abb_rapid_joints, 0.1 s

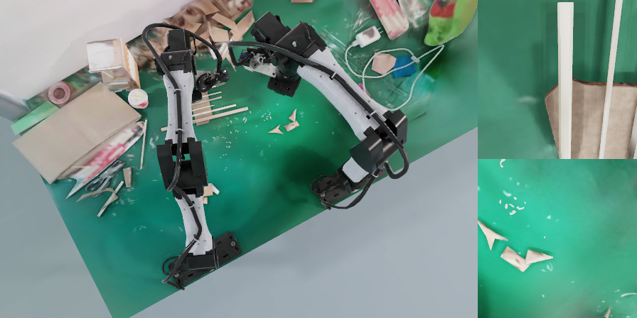R joints 13 98 97 -89 1 -28, 294 -164 191, -1 0 -100, 66 -75 0, 40. L joints -23 138 120 -73 1 81, 432 46 29, 0 0 -100, -97 24 0, 4. Camera 87 71 1225, 9 -5 -99, -48 -88 0
T_ROB_R: MoveAbsJ [12.8,98.3,96.6,-89.1,0.5,-28.1], vmax, fine, tool0;
T_ROB_R: g_MoveTo 39.7;
T_ROB_L: MoveAbsJ [-22.8,138.1,120.3,-72.5,0.9,81.2], vmax, fine, tool0;
T_ROB_L: g_MoveTo 3.9;

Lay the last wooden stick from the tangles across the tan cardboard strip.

T_ROB_R: g_MoveTo 40.2;
T_ROB_L: MoveAbsJ [-22.4,138.9,118.9,-71.8,1.6,81.7], vmax, fine, tool0;
T_ROB_L: g_MoveTo 0.0;
